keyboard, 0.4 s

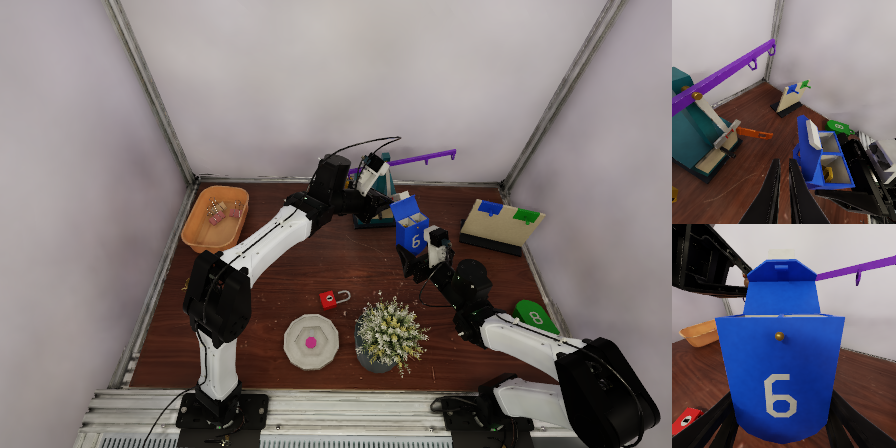R 206 698 492, -46 11 88, 89 0 46, 70. L 136 618 557, 86 37 34, 45 -28 -85, 10. Camera 894, 2 79 62, 100 -2 0

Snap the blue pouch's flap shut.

R> a1 x10 L> d14 r12 s31 x1
